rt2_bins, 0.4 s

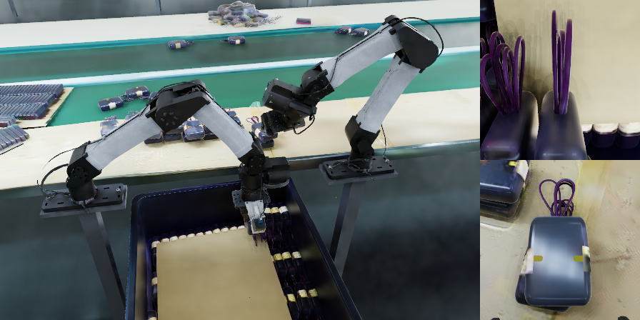R 146 -165 88, 67 19 -72, 28 -96 0, 74. L -4 -63 -133, 5 0 -100, -2 100 0, 25. Camera -813 116 697, 79 -14 -60, -18 -98 0

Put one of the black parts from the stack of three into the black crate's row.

0 128 128 128 128 128 128 55 128 128 129 129 128 128 218
